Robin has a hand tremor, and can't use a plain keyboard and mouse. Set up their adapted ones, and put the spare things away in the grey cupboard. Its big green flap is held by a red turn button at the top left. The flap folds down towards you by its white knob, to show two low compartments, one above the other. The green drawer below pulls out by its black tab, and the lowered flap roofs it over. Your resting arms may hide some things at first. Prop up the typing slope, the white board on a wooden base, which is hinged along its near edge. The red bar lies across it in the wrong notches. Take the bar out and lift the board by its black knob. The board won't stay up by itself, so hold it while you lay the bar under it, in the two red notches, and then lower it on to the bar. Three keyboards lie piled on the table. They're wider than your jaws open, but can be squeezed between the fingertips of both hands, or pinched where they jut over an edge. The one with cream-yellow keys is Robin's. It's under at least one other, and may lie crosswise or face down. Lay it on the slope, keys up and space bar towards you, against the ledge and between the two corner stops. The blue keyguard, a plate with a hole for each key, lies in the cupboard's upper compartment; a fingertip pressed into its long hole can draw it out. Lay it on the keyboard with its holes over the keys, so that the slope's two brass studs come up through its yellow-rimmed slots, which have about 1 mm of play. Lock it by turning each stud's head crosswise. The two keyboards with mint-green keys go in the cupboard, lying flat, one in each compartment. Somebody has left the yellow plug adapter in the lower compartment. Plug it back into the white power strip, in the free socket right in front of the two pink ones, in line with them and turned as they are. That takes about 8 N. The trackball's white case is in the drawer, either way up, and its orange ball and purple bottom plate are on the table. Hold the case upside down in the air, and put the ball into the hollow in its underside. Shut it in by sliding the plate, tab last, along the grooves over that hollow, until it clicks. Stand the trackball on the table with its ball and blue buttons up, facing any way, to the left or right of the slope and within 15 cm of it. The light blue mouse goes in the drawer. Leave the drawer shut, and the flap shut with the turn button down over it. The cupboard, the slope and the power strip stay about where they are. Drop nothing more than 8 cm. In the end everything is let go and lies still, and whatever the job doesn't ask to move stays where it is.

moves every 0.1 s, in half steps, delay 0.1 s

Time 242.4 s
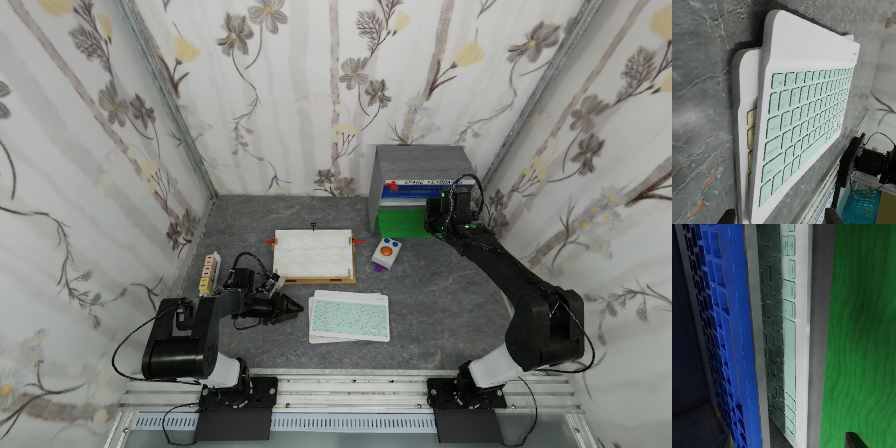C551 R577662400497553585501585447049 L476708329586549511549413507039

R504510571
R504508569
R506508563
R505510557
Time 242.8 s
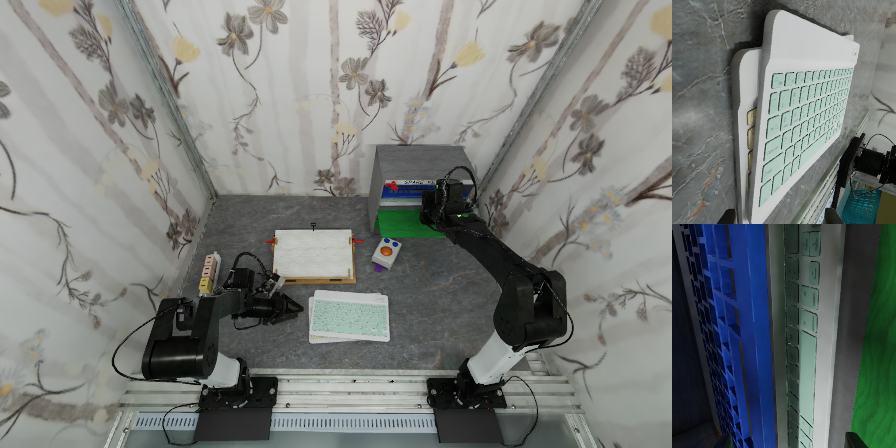C551 R576664409498553585501585447049 L476708329586549511548413507039

R503518543
R502524532
R504528522
R505532519
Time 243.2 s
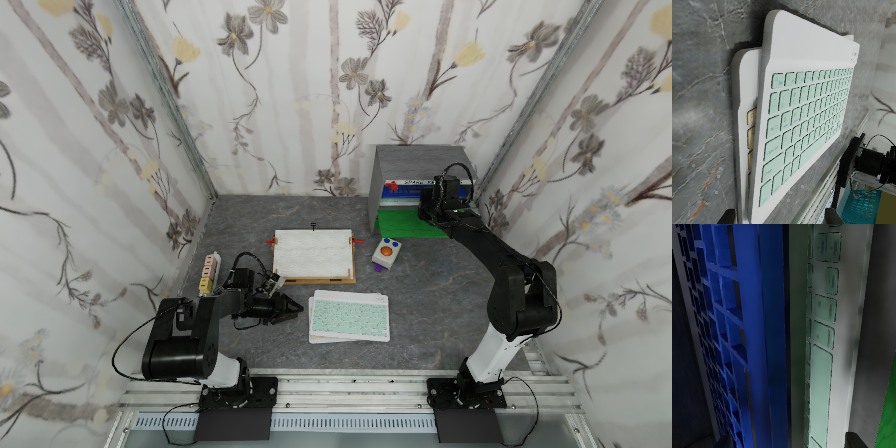C551 R576665414498553585501585447049 L476708329586549511548413507039

R505530505
R504534491
R505532478493496498500
R503516472
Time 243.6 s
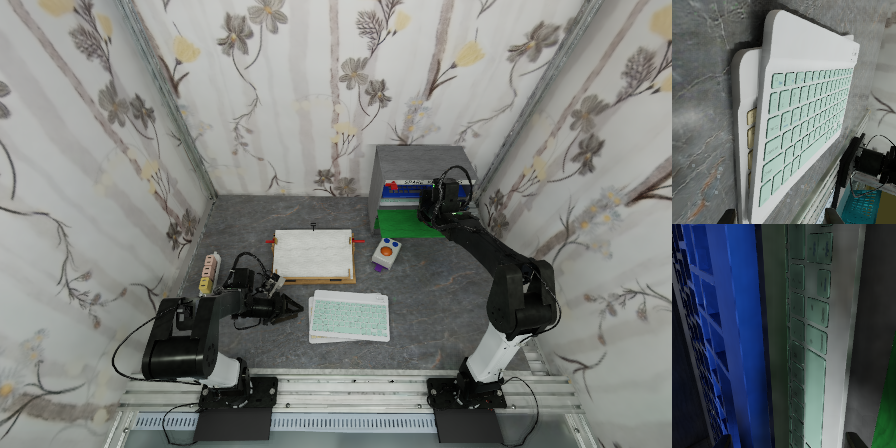C551 R576668414498552586500586448049 L476708329586549511548413507039

R503508464
R504508462
R505508464
R503510464
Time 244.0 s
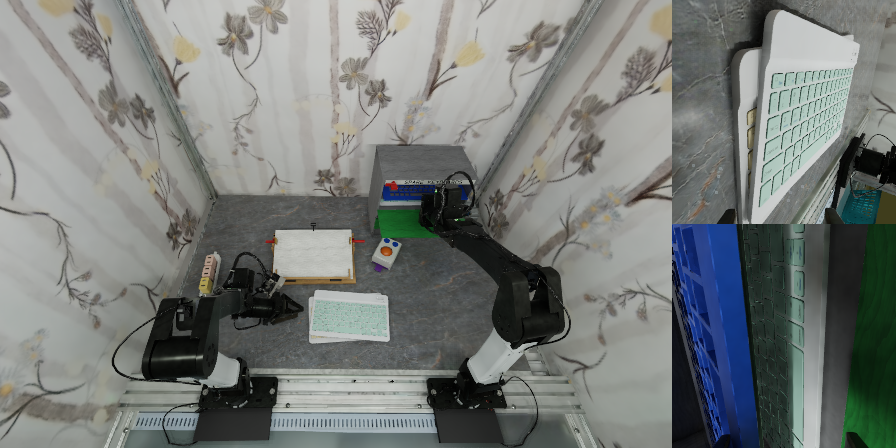C551 R577668409498552586500586448049 L476708329586549511548413507039

R501510465
R501510463
R499500473512498499500
R499490482527498499500
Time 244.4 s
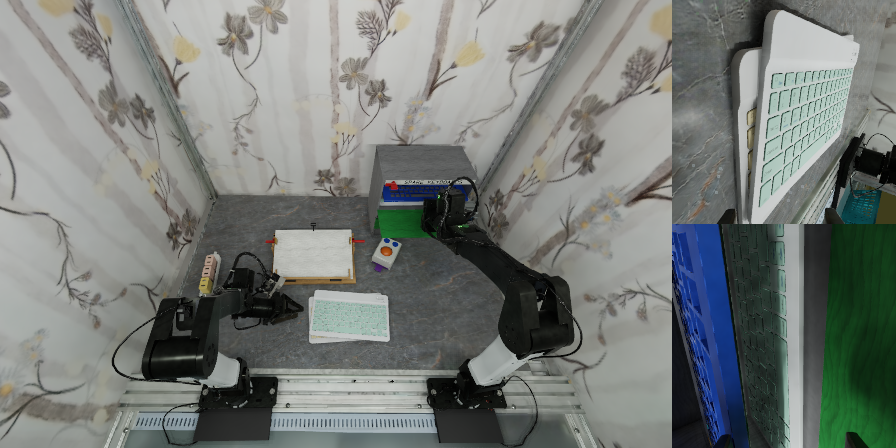C551 R577668403498551586501586449049 L476708329586549511548413507039

R500480500541500499494
R501464518551502499494
R502452531557502497489
R503448534555504498492
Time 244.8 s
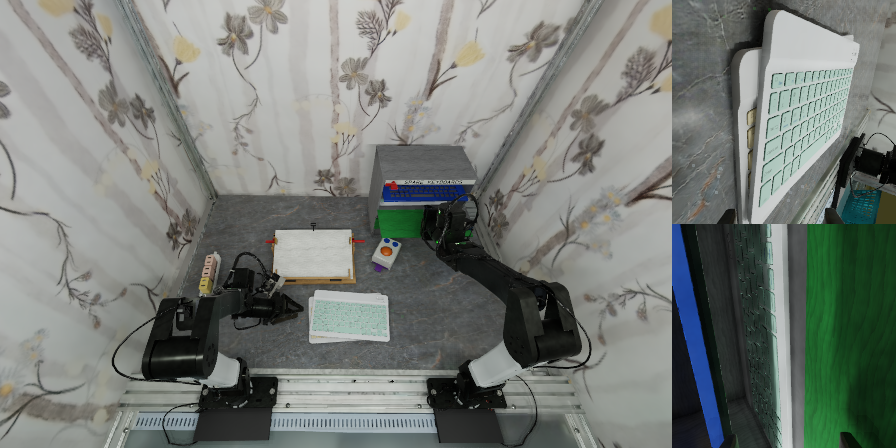C551 R577670401498539592500592461043 L476708329586549511548413507039

R502458532549504497495
R500472531543504497493
R501482527541504498493
R500486525538504496500
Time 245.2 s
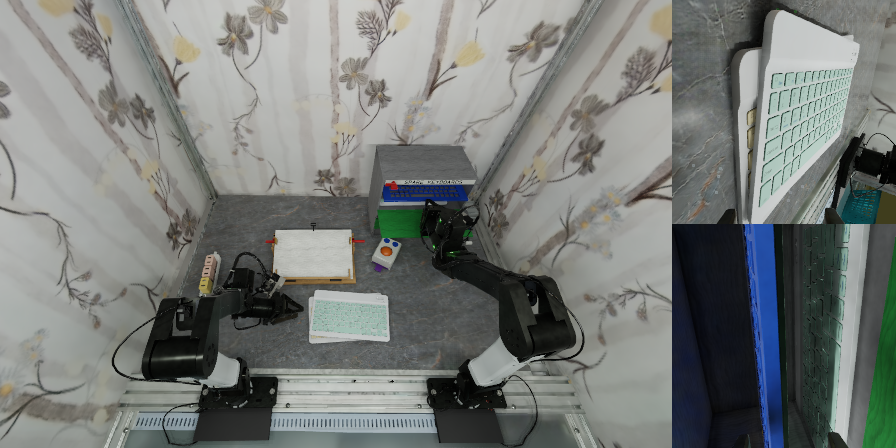C551 R578664404500516599499599484032 L476708329586549511548413507039

R501488518528502497500
R499488513517500495500
R498492507509500496469
R497502505503498495469
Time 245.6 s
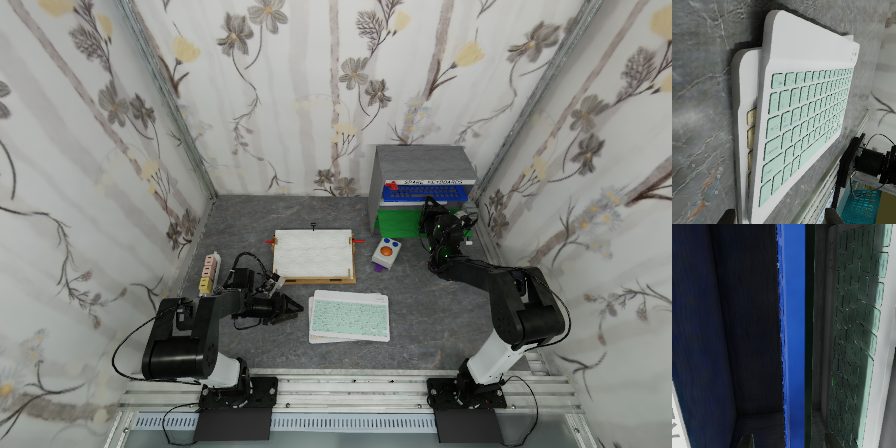C551 R578661407502502600498600498012 L476708329586549511548413507039

R497510505501498496488
R497512505
R497516505
R497518505
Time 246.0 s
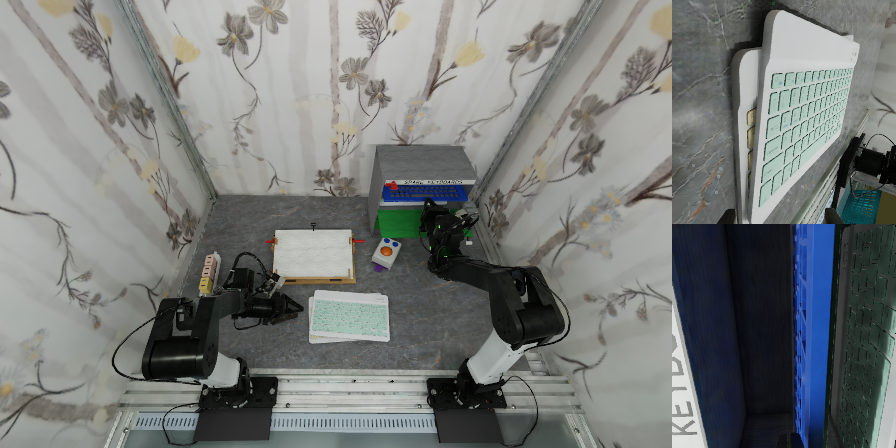C551 R578661407502501600499600499000 L476708329586549511548413507039

R499512502
R499506502
R501508502
R501506502
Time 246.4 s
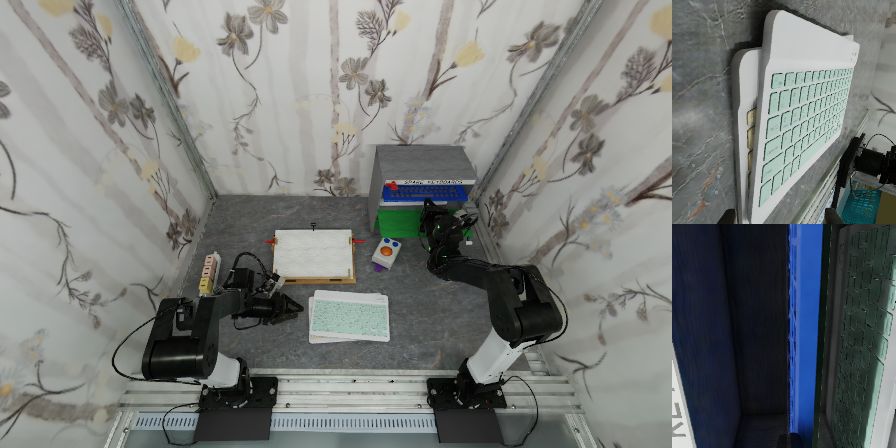C551 R578662407502501600500600499000 L476708329586549511548413507039

R500506500
R500508500
R500506500
R500506500
R498506501
R498506501
R498506501
R500506500
R500506500
R498504494498500501514
R499502488500500500507
R499504488500500500517
R501514489498500499511
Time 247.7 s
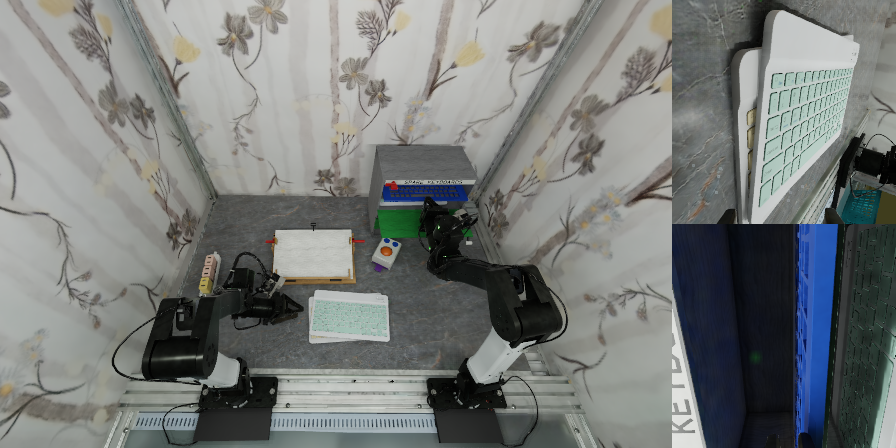C551 R578661407502499600500600501009 L476708329586549511548413507039

R502514493496502499526
R502524493493502498517
R503504503500502500508
R503490510
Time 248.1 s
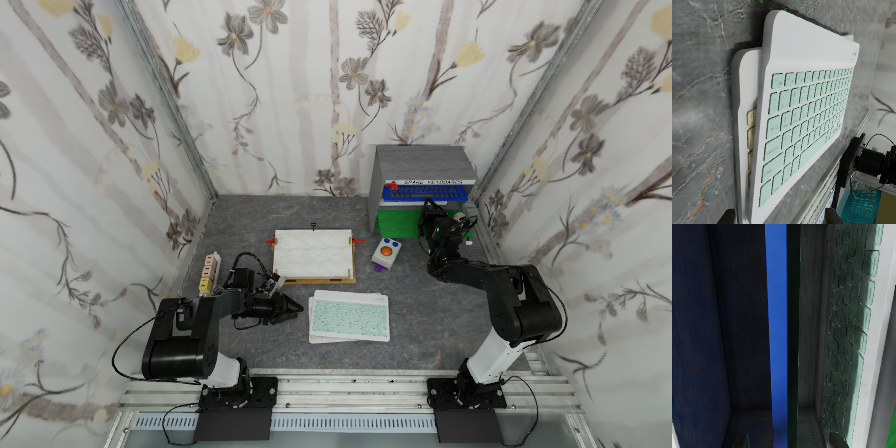C551 R578665406501503600501600497035 L476708329586549511548413507039

R504484515506502500500
R505476519509504502500
R505466517511504501500
R503468518511504501500
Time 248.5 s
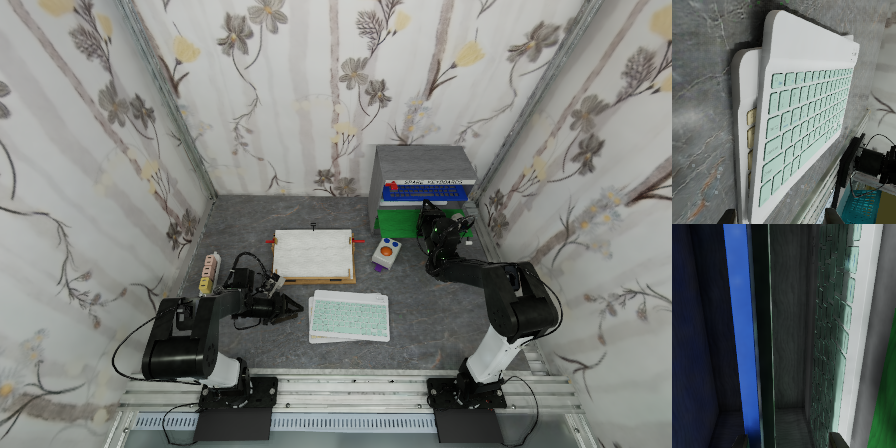C551 R577667407500505600501600495035 L476708329586549511548413507039

R505468519511504501500
R505468517511504501500
R505468513509504502500
R504468509509504502500
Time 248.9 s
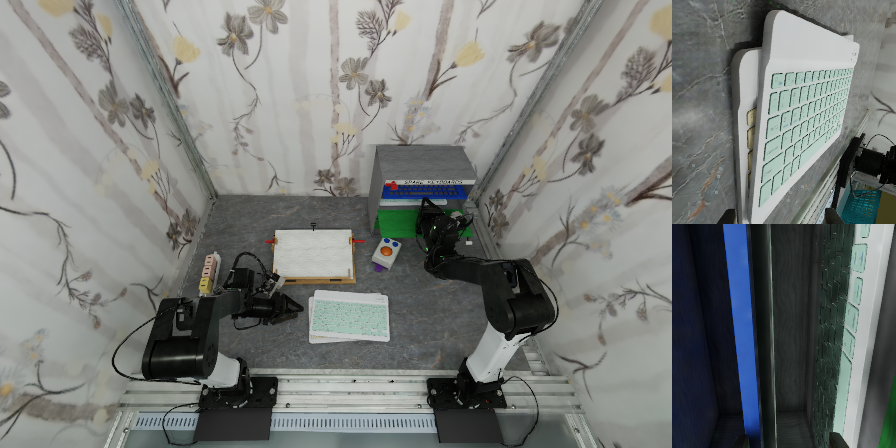C551 R577667409500504600501600496035 L476708329586549511548413507039

R506470507509504502500
R506468507509504502500
R506468507509504502500
R505470505509504502500
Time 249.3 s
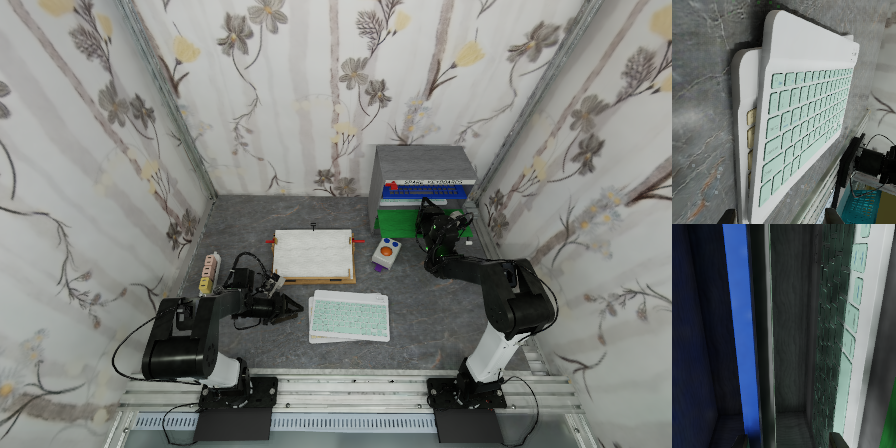C551 R577667410500505600501600495035 L476708329586549511548413507039

R505474503509502502500
R504482501506502500500
R504484499506502500500
R504486499506502500500
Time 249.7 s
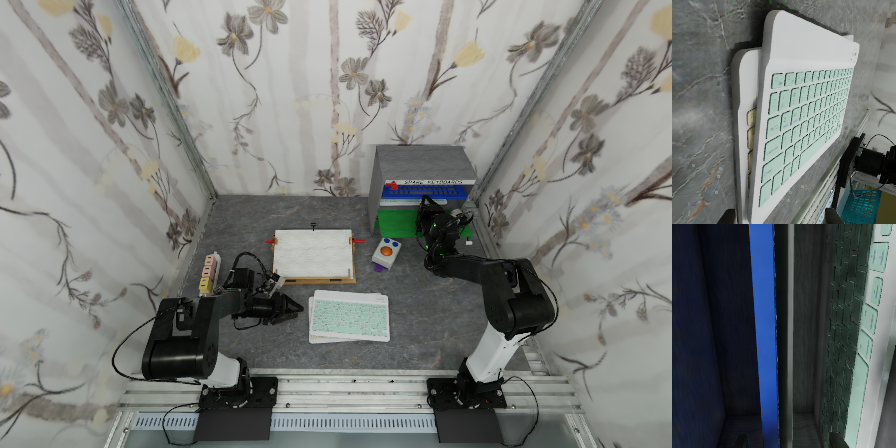C551 R577665410500503600501600497035 L476708329586549511548413507039

R504488499
R504492499
R502496499
hold
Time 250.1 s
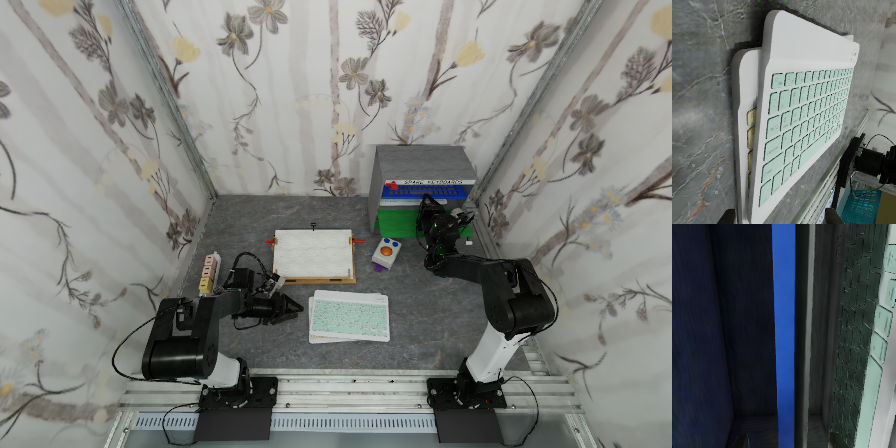C551 R577663410501500600500600500035 L476708329586549511548413507039

hold
hold
R501502502487500499500
R501502502477498500500
R501500502467498500500
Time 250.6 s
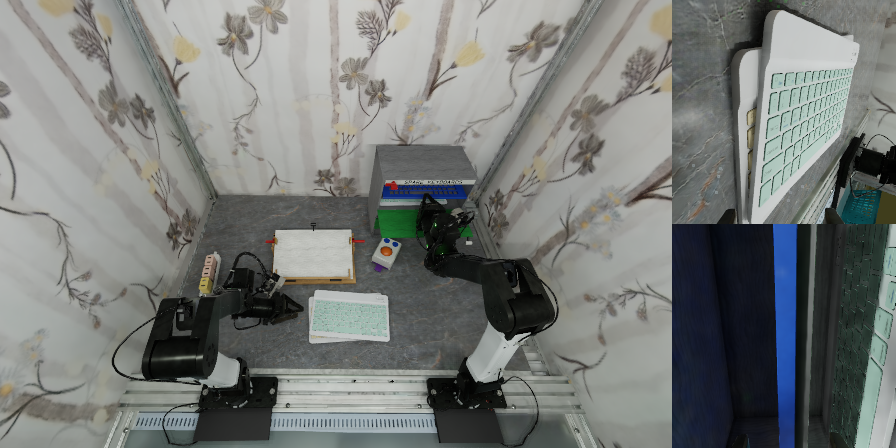C551 R577664411501502600501600498035 L476708329586549511548413507039

R499496498463496501500
R497500497459494502507
R494514493455494503507
R492520492453494504508
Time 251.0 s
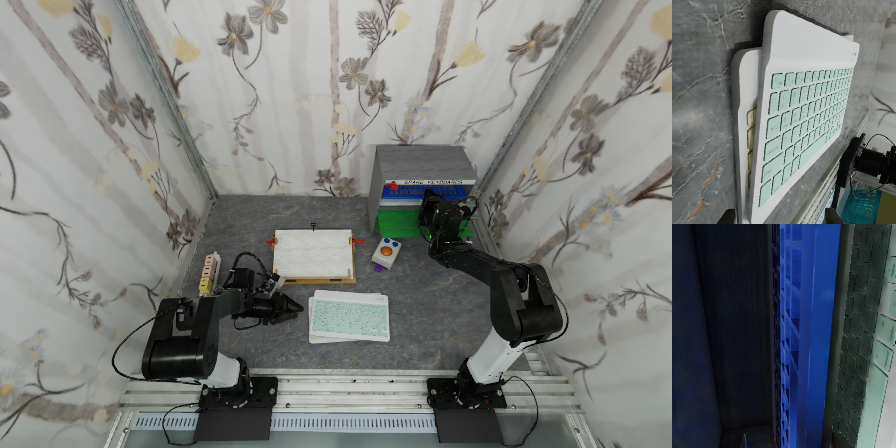C551 R578661413502516599502599484039 L476708329586549511548413507039

R491522490453492504500
R491522488453492504505
R492522486455494503500
R493528487458494505500
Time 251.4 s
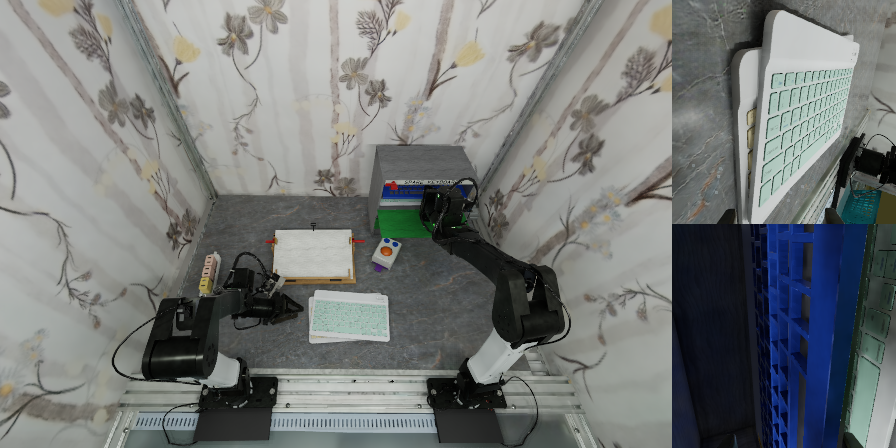C551 R578661414500533594502594467046 L476708329586549511548413507039

R492532492462494504500
R492538500472496505500
R493546504478498504500
R493546504485498504500
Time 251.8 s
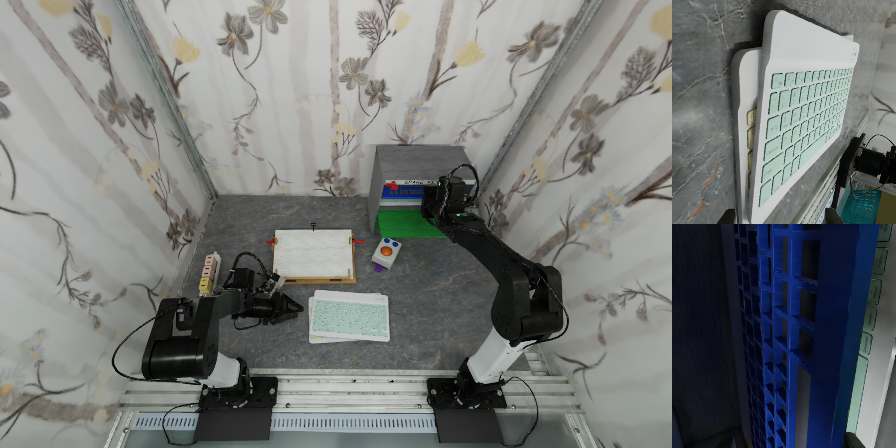C551 R577660414499544590503590456047 L476708329586549511548413507039

R493550504486498504500
R493556504487498505500
R493558504489498505500
R493564504489498505500
R493570504489498505500
R493574504489498505500
R493572504487498505500
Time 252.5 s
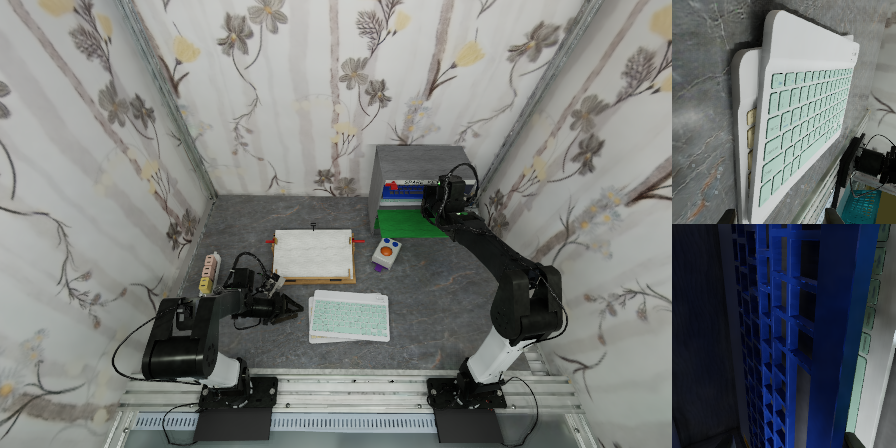C551 R577660414499545589503589455047 L476708329586549511548413507039

R493572504486498504500
R493572504486498504500
R493572504486498504500
R493572504486498504500
R493572504486498504500
R493572504486498504500
R493572504486498504500
R493572504486498504500
R493572504486498504500
R493572504486498504500
R493572504486498504500
R493572504486498504500
R500500500500500500500
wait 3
R498506494497498503500
R497510488495498503500
R496514486491498504500
R495518483487496505500
R496522485485496506500
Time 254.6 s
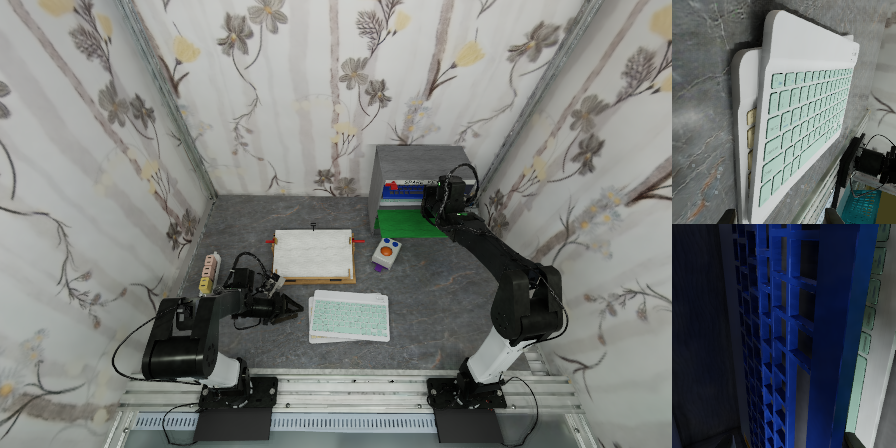C551 R577660414499545589503589455047 L476708329586549511548413507039

R495522487483498505500
R494520491485498504500
R493520496485498504500
R494532500485498504500
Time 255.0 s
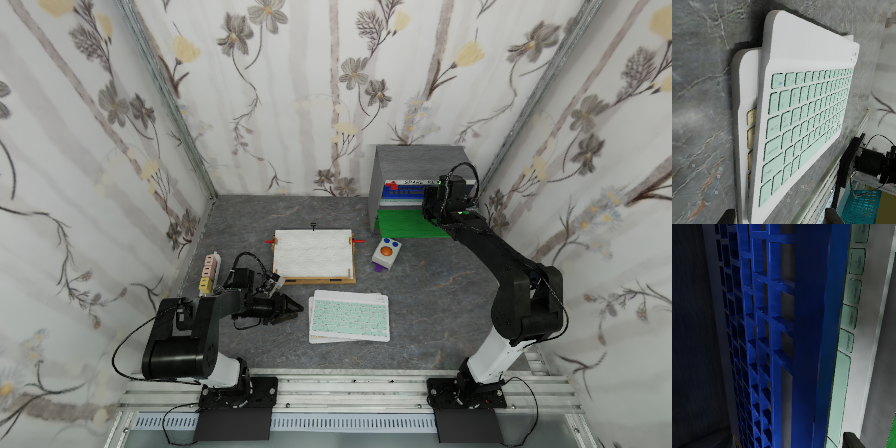C551 R578661413498549587503587451047 L476708329586549511548413507039

R494542500485498504500
R494538500487498505500
R494534500489500505500
R494530500491500504500
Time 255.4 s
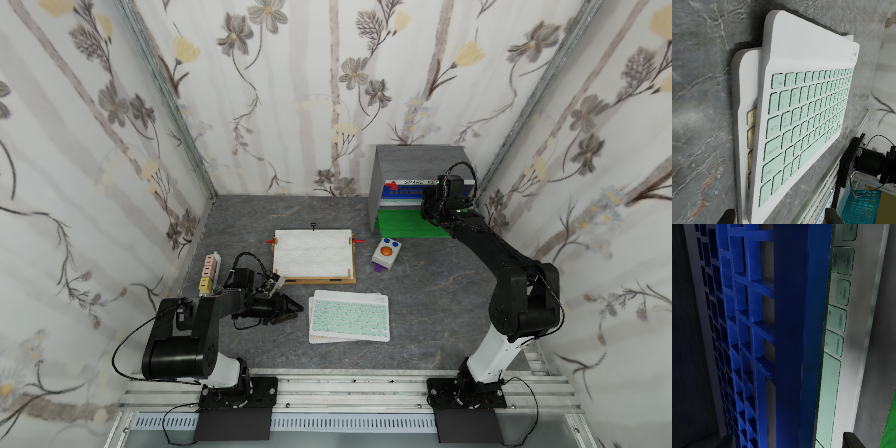C551 R577664413498552585503585448047 L476708329586549511548413507039

R496528499493500504500
R496528499493500504500
R496530499495500505500
R496528499495500505500
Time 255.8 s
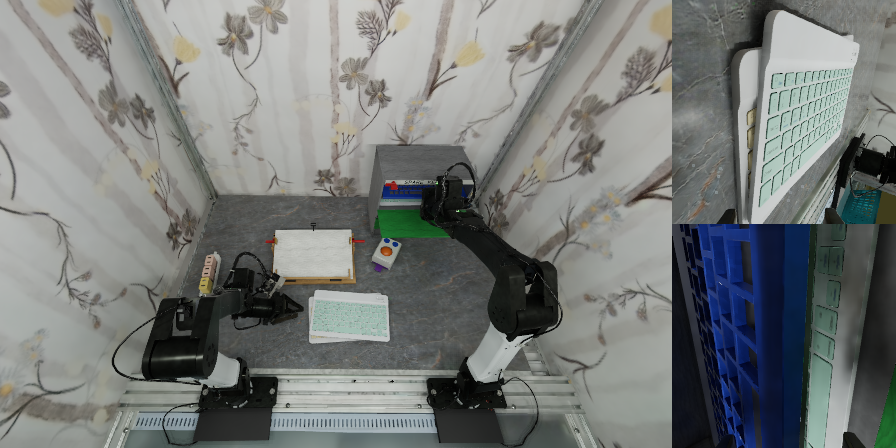C551 R577666414498553585503585447047 L476708329586549511548413507039

R495528497495500503500
R495530495493500504500
R497532495491500504500
R496532493491500504500
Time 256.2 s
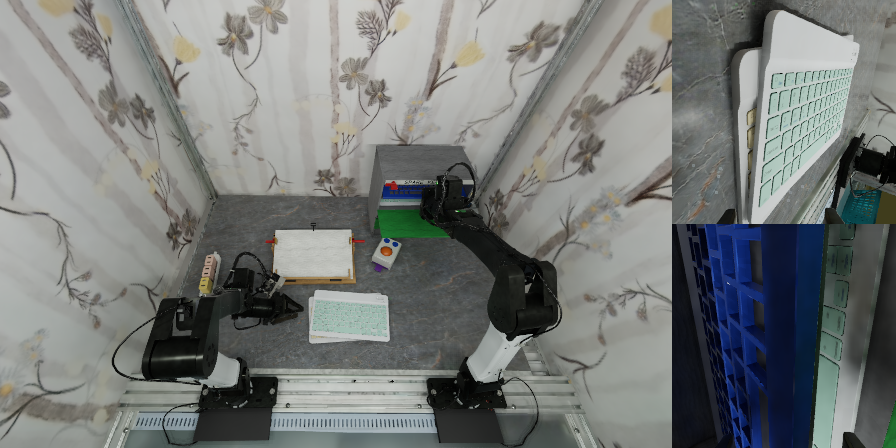C551 R577665414498551586503586449047 L476708329586549511548413507039

R496532493491500504500
R496528493493498504500
R496522493494498502500
R497514497
